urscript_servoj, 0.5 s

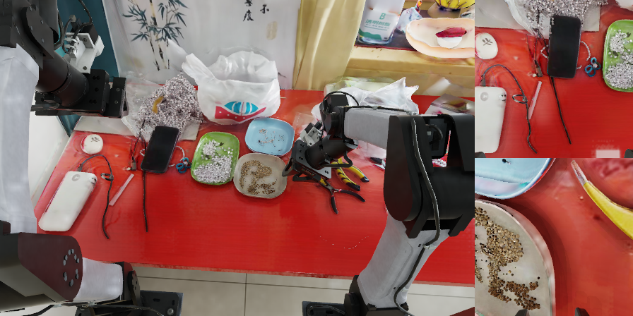R joints 7 104 65 -42 -28 15, 329 -107 40, 6 49 -87, -11 -86 -49, 30. L joints 13 76 99 -85 7 11, 271 275 303, 45 -1 -89, 0 -100 1, 92. Camera -120 3 699, 60 4 -80, 6 -100 0
servoj([0.1146, 1.8130, 1.1259, -0.7351, -0.4832, 0.2683]) # right
rq_move(171) # right
servoj([0.2266, 1.3324, 1.7228, -1.4869, 0.1253, 0.1987]) # left
rq_move(0) # left

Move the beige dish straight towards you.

servoj([0.1330, 1.8530, 1.0891, -0.6653, -0.4907, 0.2928]) # right
rq_move(172) # right
